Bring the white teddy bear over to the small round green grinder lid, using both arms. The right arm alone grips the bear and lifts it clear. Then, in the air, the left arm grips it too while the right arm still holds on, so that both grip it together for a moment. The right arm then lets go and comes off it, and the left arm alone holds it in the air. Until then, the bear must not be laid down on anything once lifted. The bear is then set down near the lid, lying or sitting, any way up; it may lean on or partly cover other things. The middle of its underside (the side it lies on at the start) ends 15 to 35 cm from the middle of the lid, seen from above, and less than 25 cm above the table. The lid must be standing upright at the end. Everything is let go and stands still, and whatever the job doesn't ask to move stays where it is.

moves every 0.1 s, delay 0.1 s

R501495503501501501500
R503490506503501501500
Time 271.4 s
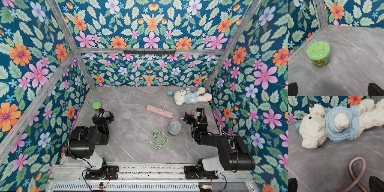C550 R592697372509535593599507488094 L418697371466524591594510533094

R507481518507502502500
R510471529511503504500
R512471535512504504500
R511475533512504504500
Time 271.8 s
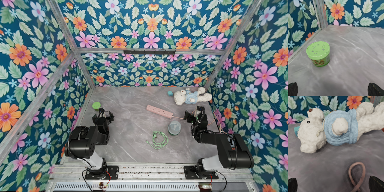C550 R593696375510534593599508487094 L418697371466524591594510533094

R508481526511503504500
R507484522510502504500
R507482519510502503500
R506481517509502503500
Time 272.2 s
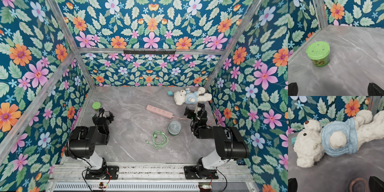C550 R595694383512529595598511485094 L418697371466524591594510533094

R504483516508501503500
R504485515507501503500
R504488515507501502500
R504489515507501502500
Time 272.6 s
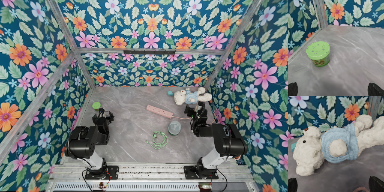C550 R596692386512525596598513484094 L418697371466524591594510533094

R504489512506501502500
R504488509506501502500
R503486507506501502500
R503487507505501502500
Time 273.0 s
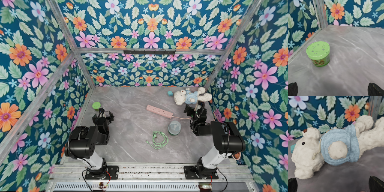C550 R596692388512524596598513484094 L418697371466524591594510533094

R503489506505501502500
R503489506504501502500
R503489506504501501500
R503490506504501501500
R503490506504501501500
R503490506504501501500
R503490506504501501500
R503490506504501501500
R503491505504501501500
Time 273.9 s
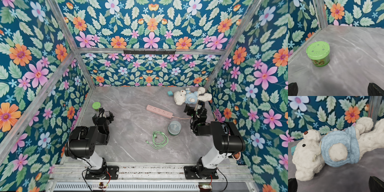C550 R596691389512523597598514484094 L418697371466524591594510533094

R502494503
R501497501
hold
hold
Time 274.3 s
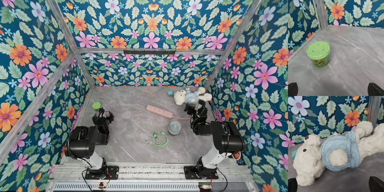C550 R597690390512520597598515484094 L418697371466524591594510533094

hold
R503502509
R505505516
R507508529
R507509536
R504505527
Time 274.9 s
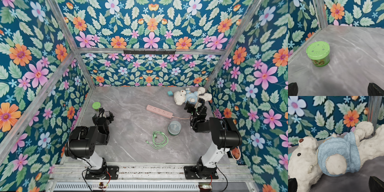C550 R599691396514520597597515483094 L418697371466524591594510533094

R503505524
R502506523
R502508523
R502509518
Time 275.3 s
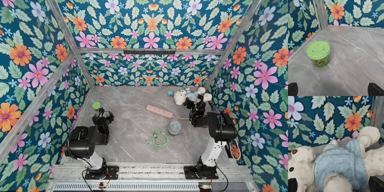C550 R600691406514518597597516483094 L418697371466524591594510533094

R501510508497499501460
R500510503496499501460
R499510500496499501460
R499509499496499501460
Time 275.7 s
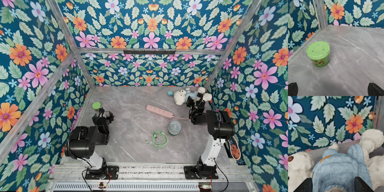C550 R600692409514517598597516484051 L418697371466524591594510533094

R499509499497499500460
R499508499497499500469
R499508499497499500470
R499508499497499500470
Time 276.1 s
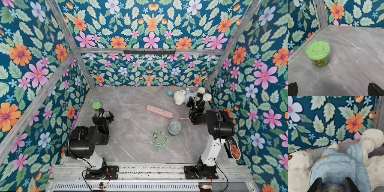C550 R600692409513517598597516484031 L418697371466524591594510533094

R499508499497499500490
R499500497497499500490
R499492496497499500490
R497478493497499500490 L503498501499501499500
R494464490497498500490 L505495502497502497500
R492456489 L507492503497502496500
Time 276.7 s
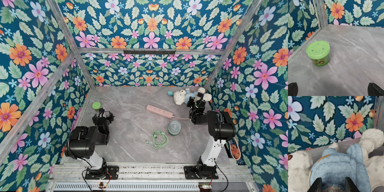C550 R600692409513519597597517484031 L418697371466525591594510533094

R482451489502493499490 L511483506496503493500
R472452489503489499490 L516480509495504491500
R464454489503486499490 L520481509492505489500
R470463492503489499490 L515490505492504491500
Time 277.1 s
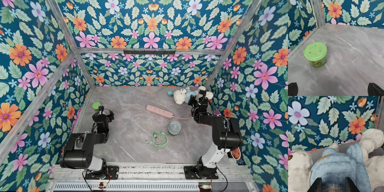C550 R598681405508524597598517487031 L421692372469530590595506531094

R463466492504487498490 L516496503489504490500
R459468491505485498490 L517497502488505490500
R452464489506483498490 L521488504489506488500
R459463490507485498490 L518485504492505490500
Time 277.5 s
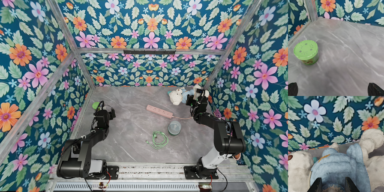C550 R588678403497526596598518499031 L425690374476541588596500526094

R459465488507485498490 L518486503491505490500
R458469487507485498490 L520488502490505489500
R452470485506483499490 L522484503490506488500
R458472486507485499490 L519484502493505490500
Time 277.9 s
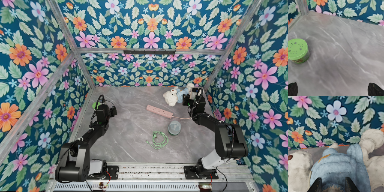C550 R576673400483525595597518512031 L430686376484550585597493522094

R458473484507485499490 L519484501492505490500
R458474483507485499490 L520484500491505489500
R452475480507483499490 L523479503491506488500
R460476482507485499490 L519483503493505490500
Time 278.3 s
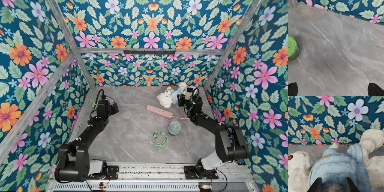C550 R564671397470525592595519526031 L435681377493557582597485519094

R460478480507485499490 L520489501491505490500
R460479479506485499490 L522493500488505489500
R453480476506483499490 L524489502488506488500
R460480478506485499490 L520487502491505490500
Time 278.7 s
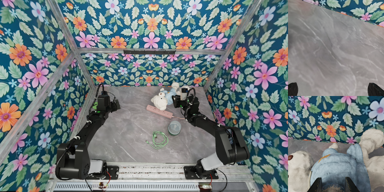C550 R552670393457524587590519539031 L440677379502564577596478516094

R462480477507485500490 L520489501491505490500
R462480476507485500490 L522490500489505490500
R456480473507483500490 L525487503488506488500
R462480476507485500490 L521487501491505490500
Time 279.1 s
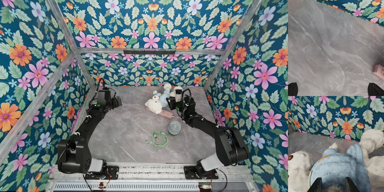C550 R543670389447525581585519549030 L444674380510568572595471514094

R463481475507485501490 L521489500491505490500
R463481474507485501490 L523490499489505489500
R458481470508483501490 L526487502489506488500
R464482474508485501490 L521488501491505490500
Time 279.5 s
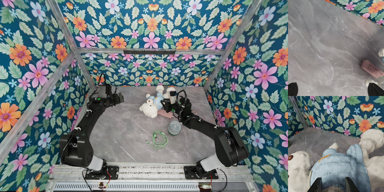C550 R530670382435525571576520562030 L451669383521573565592462513094

R465483473507485502490 L522490499490505490500
R465484472507485502490 L523491499489505489500
R460485468507483502490 L527489502489506488500
R466486473507485502490 L522491500491505490500
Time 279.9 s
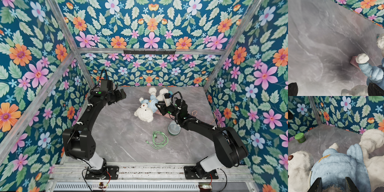C550 R521670376427525563568520571030 L455666385529575559589456512094

R468487474507486502490 L523493500491505491500
R471488476507487502490 L523495500491505492500
R470489475507487502490 L523496503492504492500
R472488477507487502490 L521497501493504493500
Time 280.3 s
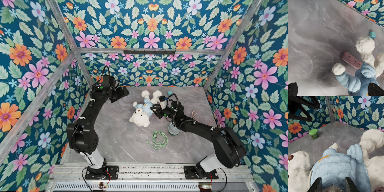C550 R510670367418525552556520580030 L462664387539577551585449512094

R477487481508489503490 L517497500494503494500
R483486486508492503490 L514496499496502495500
R484484488508493504490 L512496500497502496500
R486483488508493504490 L511498500497501497500
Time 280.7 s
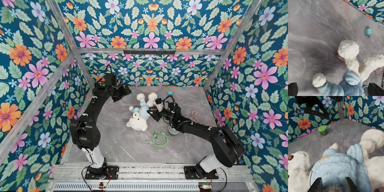C550 R505672363414525545550521584030 L466664389543577547583446513094

R486484488507493503490 L511498502498501497500
R486485488507493503490 L511498503498501497500
R486485488507494503490 L510498503499501497500
R486485489507494503490 L510497504
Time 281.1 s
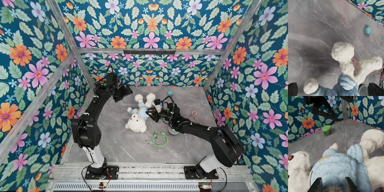C550 R503672360412524541546520586030 L468665389545577545582445514094

R488484491507495503490 L509497502
R491484493507495503490 L508496502
R492483495507496504490 L506495503
R493483495507496504490 L505495503
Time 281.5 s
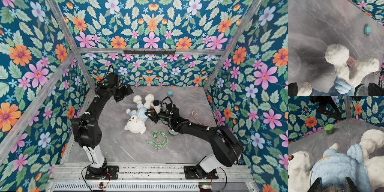C550 R501672359412525539545520587030 L469665389545577544582444514094

R493483496507497504490 L505495503
R493482496507497503490 L504495503
R493482496507497503490 L505495503
R493482496507497503490 L505495503
R493483496507497503490 L504495503
R494482496507497503490 L505495503
R493483496507497503490 L505495503
R494483496507497504490 L505494503
R494482496507497504490 L505494503
R494482496507497504490 L504494503
R494483496507497503490 L505495503
R494483496507497503490 L505495503
R494483496507497503490 L504495503
R494483496507497503490 L504495503
R494483496507497503490 L505495503
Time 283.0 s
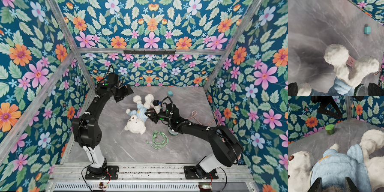C550 R501672359411524539544520588030 L469665389545577544582444514094

R494483497506498504490 L505495503
R495485497505498503490 L504495503
R497487499504499503490 L505495503
R499490500503500502490 L504495503
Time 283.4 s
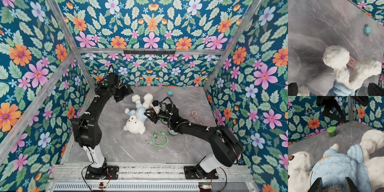C550 R500671358410522538542518589030 L469665389545577544582444514094

R499491500 L504495503
R499492500 L505495503
R499492500 L505495503
R500492500 L510502504500503498500
R500492500 L516509506500504497500
R500493500 L525519511501506495500
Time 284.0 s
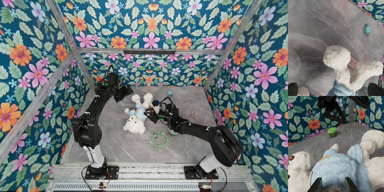C550 R499670358410521538541517589030 L470666389545577544582444514094

R500493500 L530526515501507493500
R500493500 L525522512501505494500
R500493500 L523522514501504495500
R500493500 L522518515502502496500
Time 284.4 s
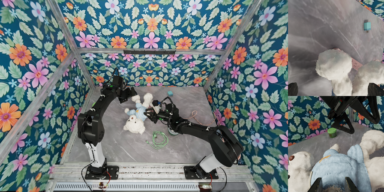C550 R499670358410521538541517590030 L477674392551576540580441510094

R500494500 L523517516502502496500
R500494500 L521519514501502497500
R500495500 L517517511
R501495500 L514513510
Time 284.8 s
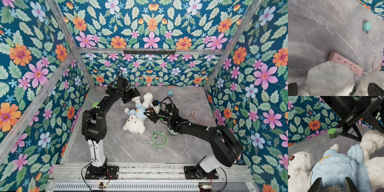C550 R499670358410520538541517590030 L482680396553575540579440508094

R501495500 L512509508
R501495500 L510509507
R501495500 L508507505
R501496500 L508507505
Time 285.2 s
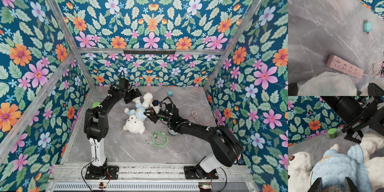C550 R499669358410520537541517590030 L485683398554574540579439508094

R501496500 L508508505
R501497501 L508509506
L507509505
L506506505500500500460
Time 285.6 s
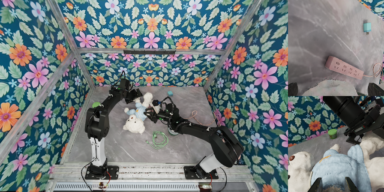C550 R499669357409520538541516590030 L486685399554574540578438508094

L504502504501500500460
L504501504501500500460
L503500503501500500460
L503500503501500500460
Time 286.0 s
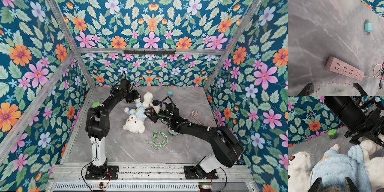C550 R499668358410520538541516590030 L487686399554574540578438508052

L503501503501500500460
L503501503501500500460
L503501503
L503501503
L503501503
L503501503
L503501503
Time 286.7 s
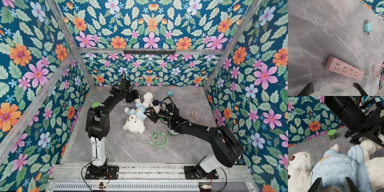C550 R499668358410520538541516590030 L487685399554574540578438508052

L502501502
L502500502
L502500502
L502500502
L502500502
L502500502
L502500502
L501500501
hold
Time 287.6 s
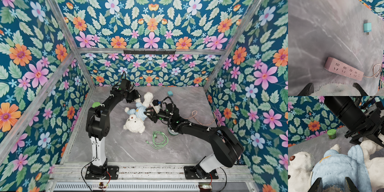C550 R499668358410520538542516589030 L487686399555573540578438508052

hold
R499500499500499500540
R499500499500500500540
R500500499500500500540
R500509499498500498528 L501497500
R500517499495500497523 L501495500
